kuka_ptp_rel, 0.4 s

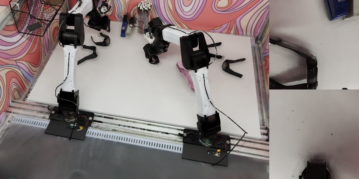R joints 35 129 104 -42 -1 -4, 435 2 50, 32 25 -91, 62 -78 1, 63. L joints 2 129 118 -59 13 10, 519 287 107, 35 -22 -91, -20 -97 16, 56. Camera -657 -123 1053, 63 13 -76, 20 -98 0

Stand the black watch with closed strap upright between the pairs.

R: PTP_REL {A1 0.00, A2 -0.09, A3 0.00, A4 -0.08, A5 0.00, A6 -0.01}
R: GRIP(64.3)
L: GRIP(56.2)
